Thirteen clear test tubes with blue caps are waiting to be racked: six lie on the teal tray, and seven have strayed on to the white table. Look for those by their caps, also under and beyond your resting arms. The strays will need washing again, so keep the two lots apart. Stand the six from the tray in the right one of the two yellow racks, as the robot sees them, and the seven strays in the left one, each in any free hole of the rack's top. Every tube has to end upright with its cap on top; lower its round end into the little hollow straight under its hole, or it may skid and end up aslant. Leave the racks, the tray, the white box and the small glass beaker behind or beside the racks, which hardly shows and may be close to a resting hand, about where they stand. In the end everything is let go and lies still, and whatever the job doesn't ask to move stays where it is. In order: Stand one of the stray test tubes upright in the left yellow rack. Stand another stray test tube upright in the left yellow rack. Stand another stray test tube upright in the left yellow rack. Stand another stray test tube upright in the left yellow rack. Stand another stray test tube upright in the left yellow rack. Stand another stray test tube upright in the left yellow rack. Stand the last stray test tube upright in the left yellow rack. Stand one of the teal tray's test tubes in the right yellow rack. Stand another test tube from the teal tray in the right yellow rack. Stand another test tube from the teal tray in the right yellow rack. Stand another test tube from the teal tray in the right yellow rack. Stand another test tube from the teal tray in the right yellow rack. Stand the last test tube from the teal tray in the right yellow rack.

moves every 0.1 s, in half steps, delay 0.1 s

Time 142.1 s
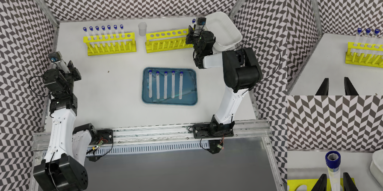C573 R565679405487517598599501513026 L412662338477534591597500525025

R503446442497500500500
R506440411490502500500
R498452396474504498500
R488476396459508497500
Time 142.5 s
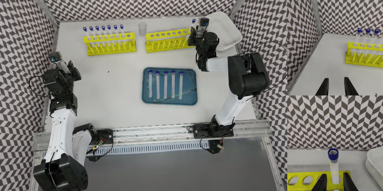C573 R567670395488519597599501512026 L412662338477534591597500525025

R480514402440508498500
R482550401424512497500
R489578393412514496500
R491580386407516497500
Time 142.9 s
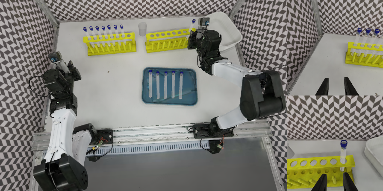C573 R561669383490543590599503510026 L412662338477534591597500525025

R491576372403516497500
R492574359398516498500
R490574346392516500500
R489576334388516500500
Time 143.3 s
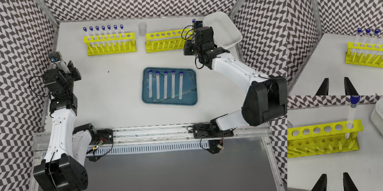C573 R557675369494575565600506503026 L412662338477534591597500525025

R488580333387514503500
R488582330389514502500
R494572338402512503500
R496560354415510504500
